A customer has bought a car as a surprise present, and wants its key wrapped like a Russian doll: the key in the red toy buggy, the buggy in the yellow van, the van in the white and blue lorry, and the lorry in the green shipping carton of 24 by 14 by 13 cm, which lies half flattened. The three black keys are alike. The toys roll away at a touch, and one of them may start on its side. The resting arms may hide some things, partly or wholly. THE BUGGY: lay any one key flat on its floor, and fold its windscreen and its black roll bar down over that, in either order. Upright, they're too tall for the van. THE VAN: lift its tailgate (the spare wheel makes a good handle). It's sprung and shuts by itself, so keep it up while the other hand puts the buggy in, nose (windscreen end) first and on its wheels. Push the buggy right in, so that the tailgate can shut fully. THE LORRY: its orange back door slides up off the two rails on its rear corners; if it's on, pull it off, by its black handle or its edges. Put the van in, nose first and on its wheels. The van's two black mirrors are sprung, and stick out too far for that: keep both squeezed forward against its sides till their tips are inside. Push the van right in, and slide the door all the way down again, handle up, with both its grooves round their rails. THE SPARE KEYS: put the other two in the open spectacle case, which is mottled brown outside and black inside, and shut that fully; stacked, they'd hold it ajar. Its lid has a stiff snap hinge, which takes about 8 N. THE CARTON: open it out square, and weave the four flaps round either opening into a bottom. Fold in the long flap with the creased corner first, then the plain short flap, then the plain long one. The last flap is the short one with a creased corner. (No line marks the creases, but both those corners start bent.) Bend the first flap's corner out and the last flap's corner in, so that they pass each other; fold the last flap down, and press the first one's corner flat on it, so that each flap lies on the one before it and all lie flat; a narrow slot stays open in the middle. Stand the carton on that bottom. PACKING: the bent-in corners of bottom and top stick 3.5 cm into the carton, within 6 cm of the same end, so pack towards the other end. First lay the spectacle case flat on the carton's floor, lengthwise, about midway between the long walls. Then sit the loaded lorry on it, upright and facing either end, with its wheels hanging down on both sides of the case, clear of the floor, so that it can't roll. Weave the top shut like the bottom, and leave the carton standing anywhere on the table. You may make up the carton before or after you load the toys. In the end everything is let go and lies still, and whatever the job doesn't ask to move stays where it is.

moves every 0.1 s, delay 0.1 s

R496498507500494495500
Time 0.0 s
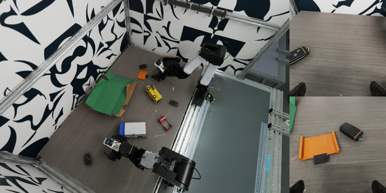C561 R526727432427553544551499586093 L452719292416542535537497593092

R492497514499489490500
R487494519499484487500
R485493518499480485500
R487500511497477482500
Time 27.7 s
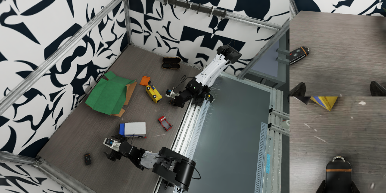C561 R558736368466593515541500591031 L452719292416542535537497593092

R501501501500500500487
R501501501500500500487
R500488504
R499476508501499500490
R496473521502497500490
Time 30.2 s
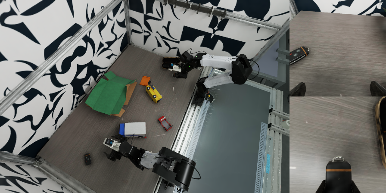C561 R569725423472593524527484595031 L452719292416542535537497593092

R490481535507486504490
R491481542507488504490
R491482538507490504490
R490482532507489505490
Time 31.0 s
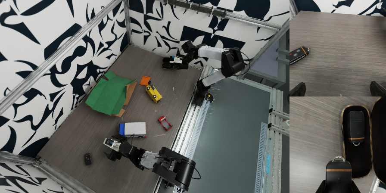C561 R571722441470592525514479597031 L452719292416542535537497593092

R490486518505494504490
R491486516504495505490
R491487513503496505490
R491488513503497505490
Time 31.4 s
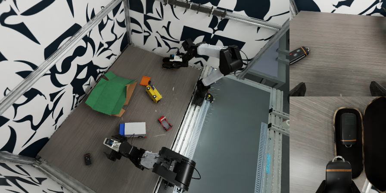C561 R571721445469592525510477597031 L452719292416542535537497593092

R491488513503497504490
R491487514503497504490
R491487513503497504490
R491488510503498505490
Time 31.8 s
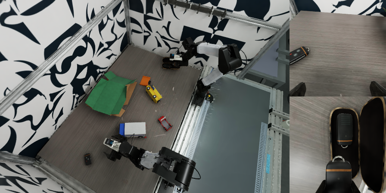C561 R571720447469592525509476597031 L452719292416542535537497593092

R492489507503498505490
R491490506502498505490
R492490506502498504490
R492490506502499504490
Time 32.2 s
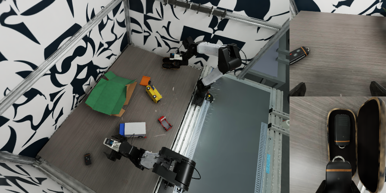C561 R571720448469591526509476597031 L452719292416542535537497593092

R492490506502499504490
R492490506502499504490
R492490506502499504490
R492490506502499504490
R492490506502499504490
R492491505502499504490
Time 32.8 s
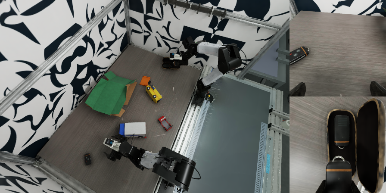C561 R571720448468591526508476597031 L452719292416542535537497593092

R494494503501499503490
R497497501
R498498500
R498498501
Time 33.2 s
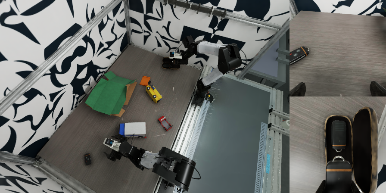C561 R569718449466590527508475596031 L452719292416542535537497593092

R499499501
R499499501
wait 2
R499505502500499500490
R499510504501497500490
R499518506
R500524506
